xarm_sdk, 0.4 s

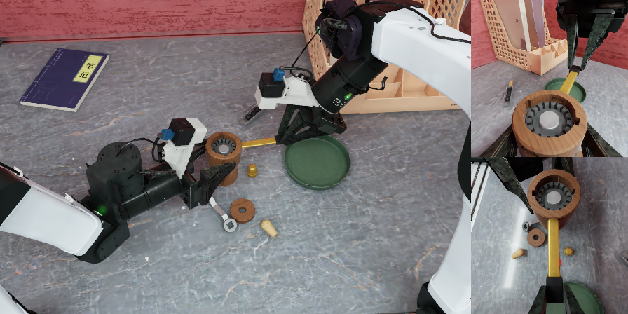R 305 -104 153, -14 58 -80, 99 14 -6, 15. L 284 12 131, 54 -83 -14, -84 -55 5, 60. Camera -117 4 714, 56 -3 -83, -5 -100 0
right.set_servo_cartesian([304.5, -104.0, 152.8, -175.5, -36.6, 95.7])
right.set_gripper_position(142)
left.set_servo_cartesian([283.6, 12.1, 131.5, 160.3, -81.5, -37.3])
left.set_gripper_position(547)

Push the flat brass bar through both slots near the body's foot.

right.set_servo_cartesian([305.4, -98.1, 152.8, -176.5, -36.9, 96.6])
right.set_gripper_position(0)
left.set_servo_cartesian([282.8, 11.6, 131.5, 160.0, -81.5, -37.3])
left.set_gripper_position(170)
